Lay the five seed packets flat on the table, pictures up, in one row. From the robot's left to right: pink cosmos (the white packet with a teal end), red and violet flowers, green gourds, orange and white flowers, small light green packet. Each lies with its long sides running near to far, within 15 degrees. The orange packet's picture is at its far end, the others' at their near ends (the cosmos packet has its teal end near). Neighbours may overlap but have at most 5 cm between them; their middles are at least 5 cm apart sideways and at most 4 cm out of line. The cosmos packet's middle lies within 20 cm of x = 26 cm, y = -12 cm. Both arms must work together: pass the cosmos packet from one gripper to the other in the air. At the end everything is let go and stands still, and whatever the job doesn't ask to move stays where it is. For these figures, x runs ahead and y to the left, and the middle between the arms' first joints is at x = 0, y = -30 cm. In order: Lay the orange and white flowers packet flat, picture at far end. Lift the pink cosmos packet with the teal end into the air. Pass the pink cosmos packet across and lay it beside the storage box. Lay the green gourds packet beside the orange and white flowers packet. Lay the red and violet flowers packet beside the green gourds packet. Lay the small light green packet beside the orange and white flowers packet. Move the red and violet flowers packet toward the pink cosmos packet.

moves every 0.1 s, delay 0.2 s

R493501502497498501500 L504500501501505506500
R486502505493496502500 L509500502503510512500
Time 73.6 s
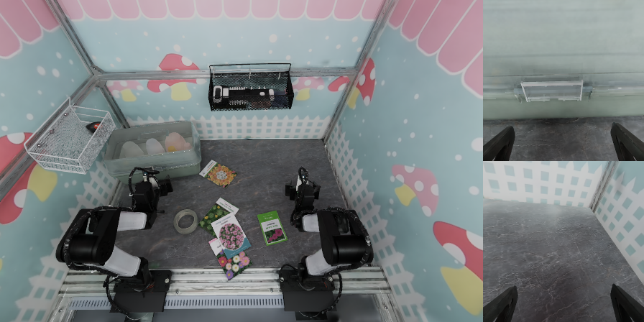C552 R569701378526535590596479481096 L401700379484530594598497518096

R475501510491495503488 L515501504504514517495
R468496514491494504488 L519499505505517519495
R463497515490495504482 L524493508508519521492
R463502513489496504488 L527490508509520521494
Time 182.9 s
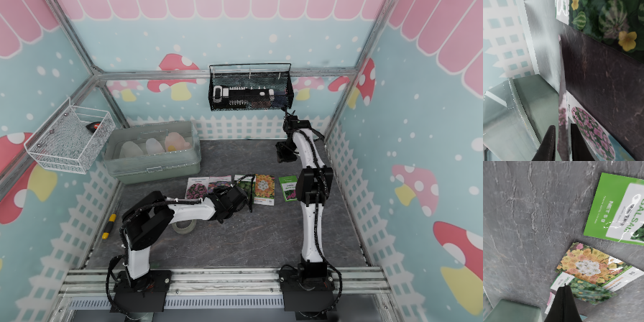C552 R546697403480598510528515405000 L470704370479552583503585447019

L501519475
L503521470
L503520470503499498500
L501517471503498497500
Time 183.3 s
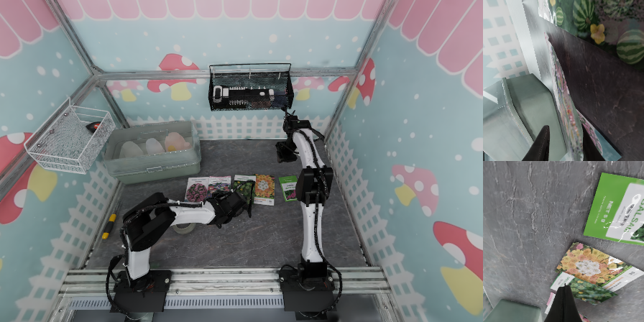C552 R546697403480598510528515405000 L470709365479554582501584445028

L500513472504498497500
L497498475503497498500
L496485479503497499500
L495472487503497499500
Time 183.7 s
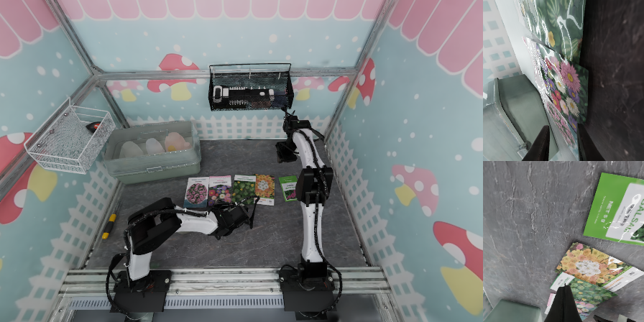C552 R546697403480598510528515405000 L471715356481554582501584445028

L497462493504498498500
L500456498505499497500
L502463500504499497500
L501470499503499498500
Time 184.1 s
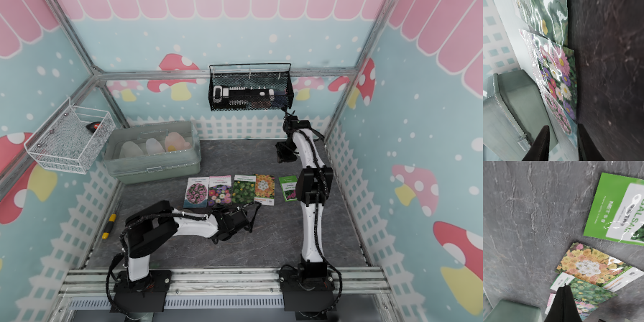C552 R546697403480598510528515405000 L470711352478554581501583445028

L500475498503500499500
L500475498503500498500
L501473498504500497500
L502473499504500497500
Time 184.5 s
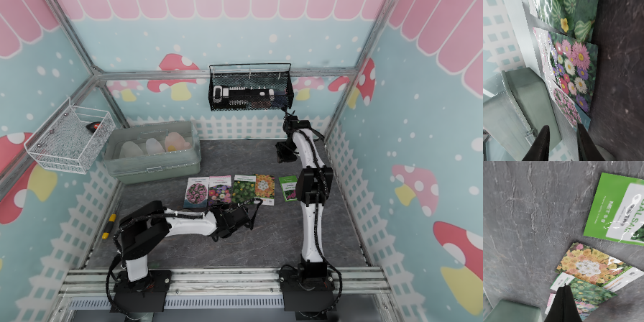C552 R546697403480598510528515405000 L470706352478554581501583445028

L502473499504500497500
L502474499504500497500
L502475499504500497500
L502478499504500497500
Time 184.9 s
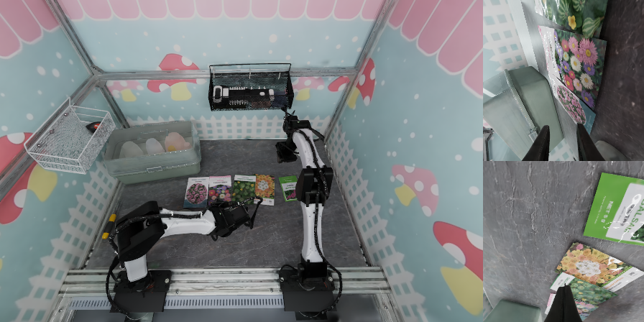C552 R546697403480598510528515405000 L470703352478554581501583445028

L502480499504500497500
L502482499504500497500
L502482499504500497500
L503482499504500496500
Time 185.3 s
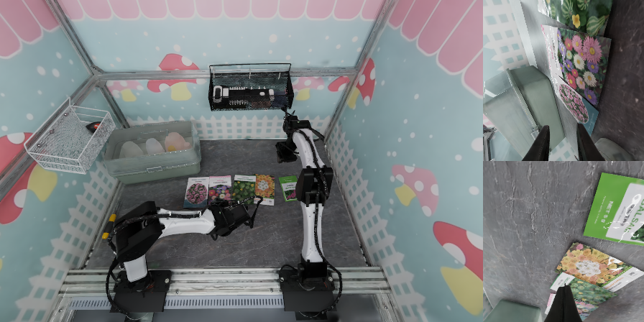C552 R546697403480598510528515405000 L470701352478554581500583445028

L503482499504500496500
L503484499504500496500
L502490500503500498500
L500497500
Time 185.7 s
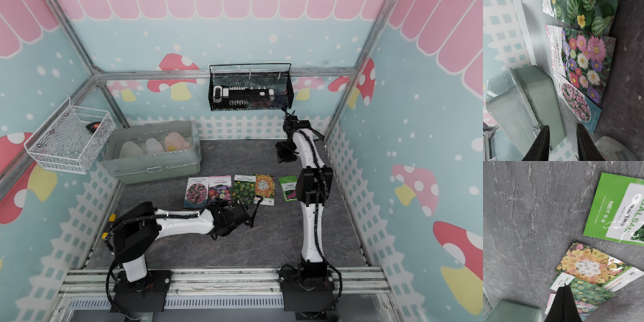C552 R546697403480598510528515405000 L470698352479553582502584446028

hold
hold
L500502500
L500502500
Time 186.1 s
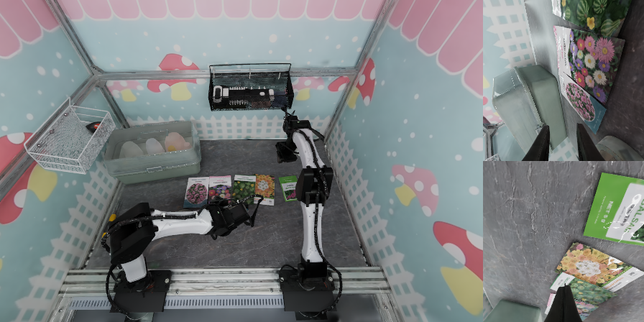C552 R546697403480598510528515405000 L470696352479551583503585448028

L500502500
L500502500
L500502500
L500502500
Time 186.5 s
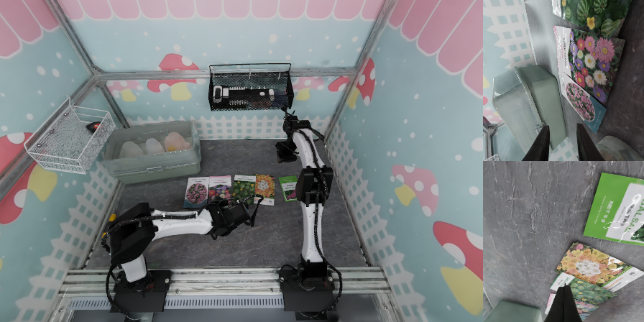C552 R546697403480598510528515405000 L470696352479551583503585448028

L500502500
L500502500
hold
hold
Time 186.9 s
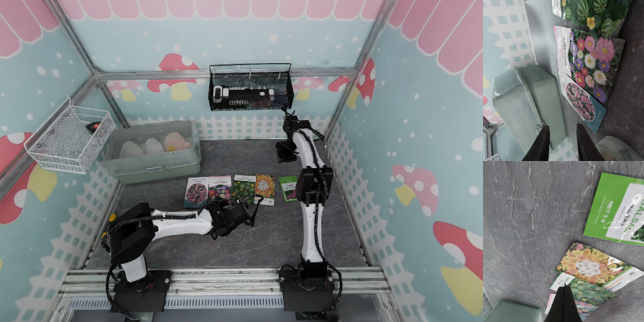C552 R546697403480598510528515405000 L470696352479551583503585448028

hold
hold
L500502500
L500502500
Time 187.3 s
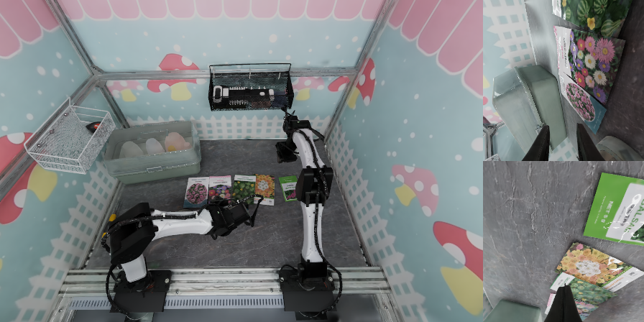C552 R546697403480598510528515405000 L470696352479551583503585448028

L499502500
L499502499
L499502499
done
